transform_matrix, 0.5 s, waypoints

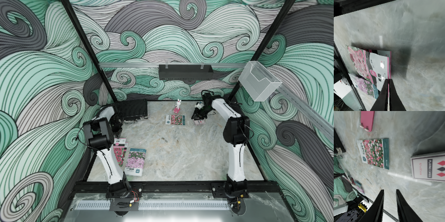R 454 -155 97, 1 50 -87, -6 -87 -50, 22. L 313 418 60, -36 3 -93, 93 -1 -36, 2. Camera -55 60 795, 64 0 -77, 0 -100 0
right matrix: 0.998 -0.056 0.014 0.454 -0.056 -0.865 0.499 -0.155 -0.015 -0.498 -0.867 0.097; gripper: 0.022
left matrix: 0.016 0.933 -0.359 0.313 1.000 -0.006 0.029 0.418 0.024 -0.359 -0.933 0.060; gripper: 0.002

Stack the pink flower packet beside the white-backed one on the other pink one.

right matrix: 0.998 -0.056 0.014 0.454 -0.056 -0.865 0.498 -0.155 -0.016 -0.498 -0.867 0.096
left matrix: 0.008 0.910 -0.415 0.304 1.000 -0.011 -0.006 0.412 -0.010 -0.415 -0.910 0.033; gripper: 0.000
